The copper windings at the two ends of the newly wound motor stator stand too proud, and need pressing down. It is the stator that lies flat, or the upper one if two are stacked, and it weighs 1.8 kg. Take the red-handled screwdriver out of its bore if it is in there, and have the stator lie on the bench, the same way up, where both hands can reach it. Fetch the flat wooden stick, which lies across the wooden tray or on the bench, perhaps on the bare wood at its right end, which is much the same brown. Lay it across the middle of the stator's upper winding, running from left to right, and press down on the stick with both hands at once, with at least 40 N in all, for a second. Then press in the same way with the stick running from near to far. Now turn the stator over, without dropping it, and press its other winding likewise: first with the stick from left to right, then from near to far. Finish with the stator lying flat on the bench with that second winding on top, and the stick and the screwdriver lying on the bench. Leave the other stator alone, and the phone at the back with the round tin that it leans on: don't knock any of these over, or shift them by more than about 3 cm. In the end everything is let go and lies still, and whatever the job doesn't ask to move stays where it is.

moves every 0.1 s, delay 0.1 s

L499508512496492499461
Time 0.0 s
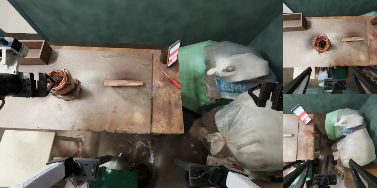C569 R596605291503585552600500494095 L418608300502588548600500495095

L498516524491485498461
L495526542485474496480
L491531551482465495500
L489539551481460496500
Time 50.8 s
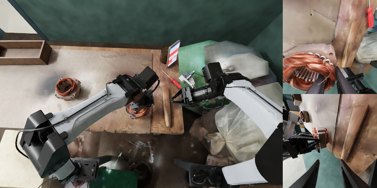C569 R536656299421561493561579504052 L506663298532594506594467511026

R495494505499498512500 L490490499502503465490
R496493504499499511500 L487494497502504466490
R497493503499499510500 L486496496503505466490
R497493503499499510500 L486497496504505467490
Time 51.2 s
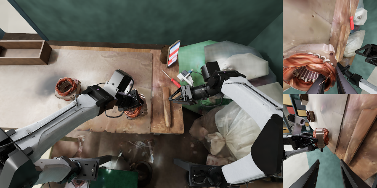C569 R534655301416553491553585506052 L499659297561578510577438513026

R498495503499500509500 L487499495504506468490
R499496502498500508500 L487501495504506469490
R500496502498500507500 L486502495505506469490
R500496502498500506500 L486502494505506469490
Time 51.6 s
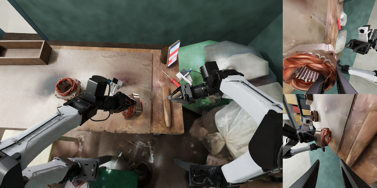C569 R533654302413547489547588507052 L491657296583554513553416511026

R497497501498501506500 L485504493506506469490
R493498499498501507500 L484505494506505469490
R487499497498501508500 L484506495504504472490
R482502496497502509500 L484506497501502476490
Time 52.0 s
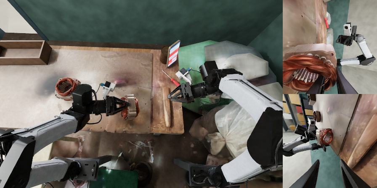C569 R532653303411543489543590508052 L485657295597522512522403501026

R474503492495501510500 L490505498499501485490
R470501493496501511500 L496505499498500492490
R468498496498501513500 L499505500497499497529
R468496498499502514500 L500506500496499499529
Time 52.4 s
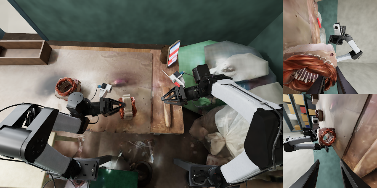C569 R524657301408536487536593504052 L482657295599506511506400499027

R467492499499502514500 L500506500496500499524
R467489500500502514500 L500504499
R467485503502502515500 L486502496500501503500
R467484503503502515500 L472500493500502506500
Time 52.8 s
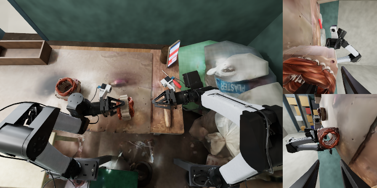C569 R514660298405527486527596498052 L481658295599507513506400504053

R470483504504502515500 L455492491500502514500
R480485505504501511500 L466495488499504512500
R484490504502501510500 L460494484495506517500
R487492502502501508500 L454489480494506521500
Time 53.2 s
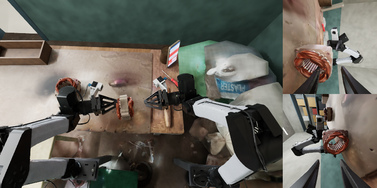C569 R505658298402516488516599499052 L472655297597516517516401502053

R486496498501501507500 L449484474491506524500
R491497497500501505500 L458484471492506520500
R496496499501501504500 L467482469493506516500
R500497501502502502500 L479484468494507510500
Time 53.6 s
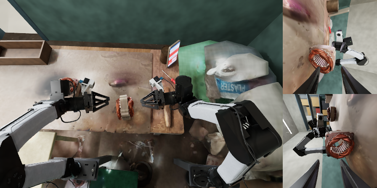C569 R501657298401510487511599499052 L462654299593531518531405504053

L490489471494507505500
R502501499 L499497477495506501500
R502501499 L501499487496504499500
R502501499 L500497496499502498500
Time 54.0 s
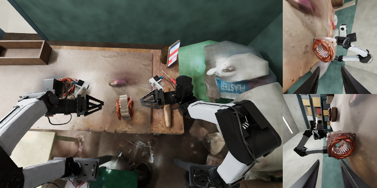C569 R500656299401509487510600500052 L458651292591540512540408506053

R502502499 L500495500500501497500
R502501499 L500495502501501497500
L500495503501501497500
L500495504501500497500
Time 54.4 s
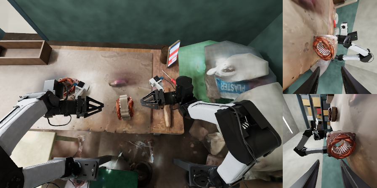C569 R500656298401509487510600500052 L458652291591541510540409507053

L500495504501500497500
L500495504501500496500
L500495504501500496500
L500495504501500496500
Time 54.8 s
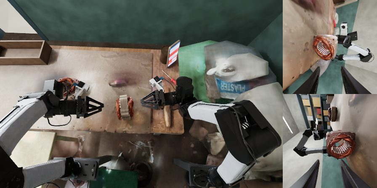C569 R501657298401509488509600500052 L458652291591541510540409507053

R500499502 L500495504501500496500
L500495504501500496500
L500495504501500496500
L501495503500500497500
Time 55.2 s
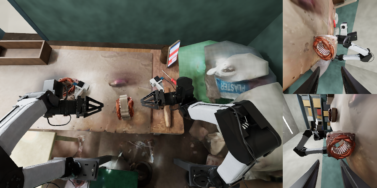C569 R501656298401509489509600501052 L458651291591540510540409506053

L501497502
L501497501
L501498501
L502498501
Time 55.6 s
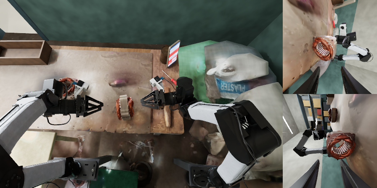C569 R501656298401509489509600501052 L458651292591540510540408505053

L501498501
R484501499499503503500 L501498501
R468503497499505505500 L501498501
R459505495499505505500 L501498501
R459503496499504505500 L502499501
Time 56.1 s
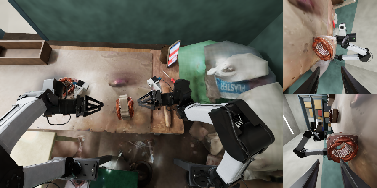C569 R495658297401507490508600500052 L458651292591540510539408505053

R464496502501505504500 L501499500
R465493507503504504500 L501499500
R475493507502504503500
R486497506501503501500
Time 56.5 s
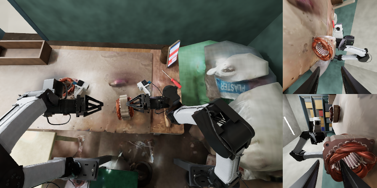C569 R484658295400505491505600499052 L458650292591539510539408506053

R495501505500502500460
R497501505500502500460
R497499503501501501468
R498498503502500501472
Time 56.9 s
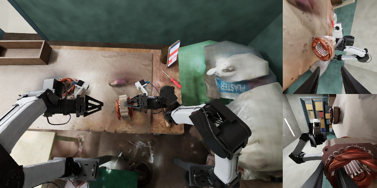C569 R482658296400505493505600498029 L458650292592539510538408506053

R498498503502500501472
R498498503502500501472
R500490505505500496490
R501482508507500490490
R501480509508500482490
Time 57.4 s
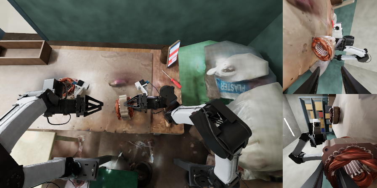C569 R482658296400507493507600498029 L458650292592538510538408506053

R502478509508500477490
R502480508509500474490
R501482506510500473490
R502484502510499473490
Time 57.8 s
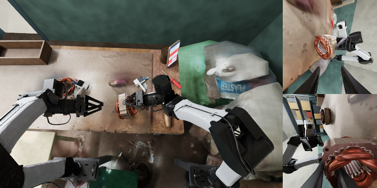C569 R482657298405531493532595498029 L458650292592538510538408506053

R504485500510499473490
R507486498509499472490
R509487498508499472490
R511488497507498471490
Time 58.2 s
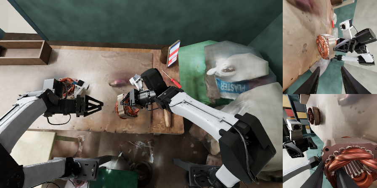C569 R480658297419558494558581502029 L458650292592538510538408506053

R510488497507498472490
R508490497507497473490
R507490497507497474490
R508490497506497474490
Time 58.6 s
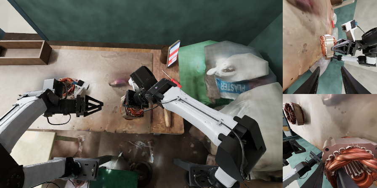C569 R483661296441581496581559505029 L458650292592538510538408506053

R511491497506497474490
R515491497506498473490
R518490497506498472490
R520489497506498471490
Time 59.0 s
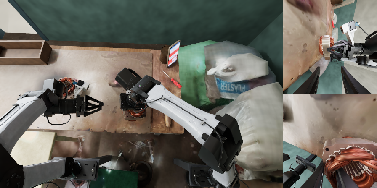C569 R483665295466594497594534510028 L458650292592538510538408506053

R522487497506498471490
R522484497506499474490
R524480497506499476490
R517485497504500484490
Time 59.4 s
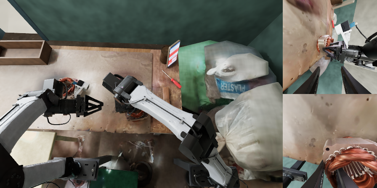C569 R484670294491600499598509515027 L458650292592538510538408506053

R509490496502500490490
R502498495501500494490
R496506496500499496490
R497506497500499496490
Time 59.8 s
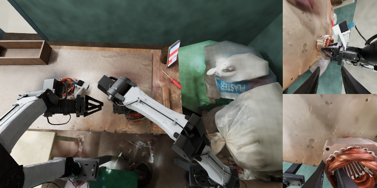C569 R483670294497600501599503515027 L458650292592538510538408506053

R498505497499499497490
R500505496499499497530
R500505495499499497530
R500505496499499498525
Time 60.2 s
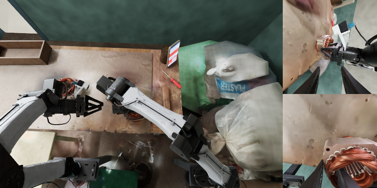C569 R482670294498600501599502515043 L458650292592538510538408506053

R501505496499499497500
R503505495499499497500
R503505495498499496500
R505489494498499499500
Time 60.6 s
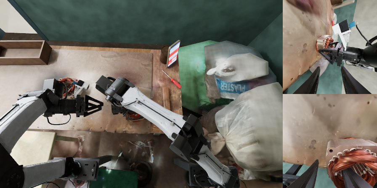C569 R481670294496600502599503515056 L458650292592538510538408506053

R507472494497499501500
R527461489502503504500
R545451486507506508500
R564453483513510509500
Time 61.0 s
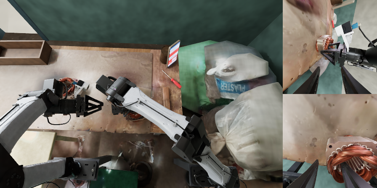C569 R485667291496600502599504515056 L458650292592538510538408506053

R562455493520513513500
R567479490518513509500
R564498494517512507500
R560514499513509506500
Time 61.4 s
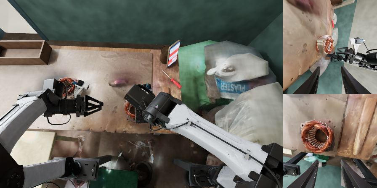C569 R508656283488598516599511507056 L458650292592538510538408506053

R556521501510507504500
R547522502508503503500
R539521501506500502500
R521510504505498502500
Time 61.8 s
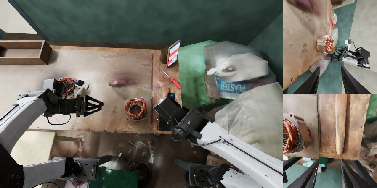C569 R528665279487596523599514499056 L458650292592538510538408506053

R508501505504498502500
R498496505504498502500
R499496502502498501500
R502497500
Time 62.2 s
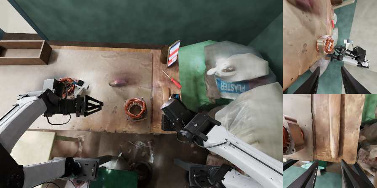C569 R531667280485595527599516499056 L458650292592538510538408506053

R503498498
R503498498
R503498498
R503498498
R503498498
R503498498
R503498498
R503498498
R506511499
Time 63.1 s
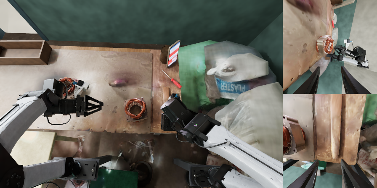C569 R531667281485595528599516501056 L458650292592538510538408506053

R508525499
R507532500
R501531502
R496523505
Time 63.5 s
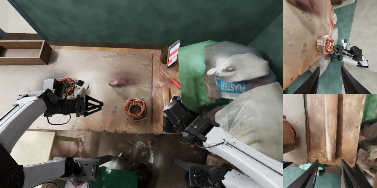C569 R534673279486595527599514501056 L458650292592538510538408506053

R496519505
R497514504
R498513503
R499512502
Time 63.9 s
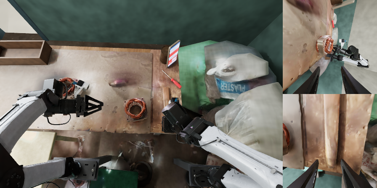C569 R533678280485595528599516501056 L458650292592538510538408506053

R500512501
R500512500499500499460
R501512500499500499460
R501511500499501499464
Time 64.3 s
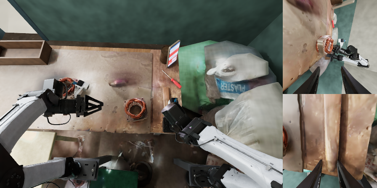C569 R533680281484595529599516501031 L458650292592538510538408506053

R501510499498500499476
R502495498498498498476 L501499502497496505520
R502479497498495498476 L501497503494491511520
R502456498498491498490 L500494506491484521511
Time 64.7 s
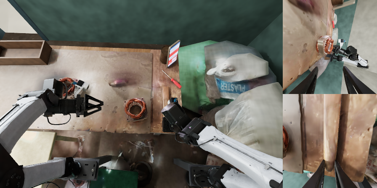C569 R533680281484595528599516502025 L458650292591540511539408509068

R499436501499488500490 L499491509489479528500
R493434505500479501490 L496493513485474533500
R492445502499471499490 L492495517483470535500
R492468499497464496490 L489494521483468536500
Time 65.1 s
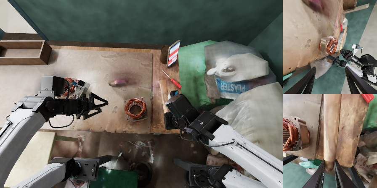C569 R531661283478593528597518516025 L462647291577562516558422524073

R490482498496460496490 L486494518484466537500
R486491500496458496490 L483494515484465538500
R483493502497458497490 L481497513483465539500
R480493504498457499490 L478497511483465539500
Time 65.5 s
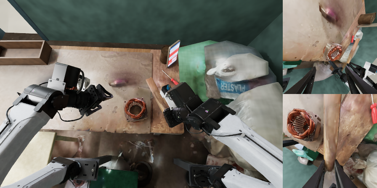C569 R528654285474595518586514549025 L464643295547586519572450548073

R479493506499457501490 L477495509484465540500
R478497507499457501490 L480496505485463536500
R478500506498457501490 L484497501486460532500
R478502505498457501490 L493504495489457518500
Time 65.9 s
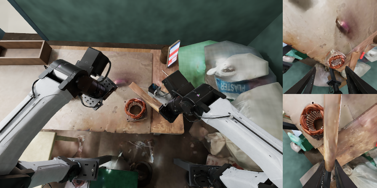C569 R522653288471595506560513579025 L466642300513599511566483573073

R478503505497458502490 L501509491493454507500
R481502503497462502490 L505510490497457499500
R484502501497467502490 L509510494500461495500
R490501497497478502490 L506506498502473496500
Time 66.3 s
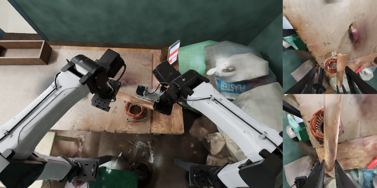C569 R515654293471596496526512596025 L469645297503600504534495594073

R495501493496486501490 L503500502503483497500
R497500492495493501490 L500494504504491499500
R496500494495496501490 L497493503504495500500
R494500496496498502490 L496493502504497501500
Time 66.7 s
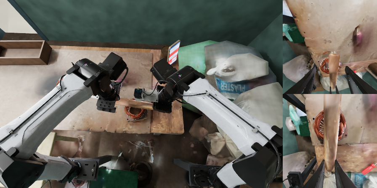C569 R515654292472596492513512598025 L471648296505600503518496598073

R494501496496498502490 L495493502504497501500
R494501496496499502490 L495493501503498501500
R494501496496499502490 L495493501503498501500
R494501496496499502490 L495493501503499501500
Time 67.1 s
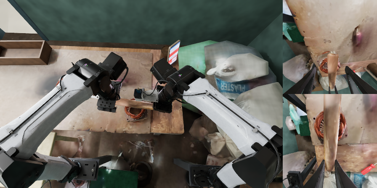C569 R515654292472596492512512599025 L472648296506600504516495599073

R494501496496499502490 L494493501503499502500
R494501496496499502490 L494493501504499502500
R494501496495499502490 L495493501504499502500
R494501496495499502490 L494493501504499502500
R495501496496500501490 L494493501503498502500
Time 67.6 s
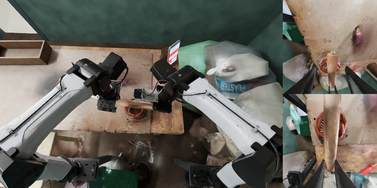C569 R514654292472596491511512599025 L472648296506600504516495599073

R497501496497500501490 L493493501503498502500
R497500497497500501490 L494493501503499502500
R497500497497500501490 L494493501503499502500
R497500497497500501490 L494493501503499502500
R497500497497500501490 L494493501503499502500
R497500497497500501490 L494493501503499502500
R497501497 L494493501503499502500
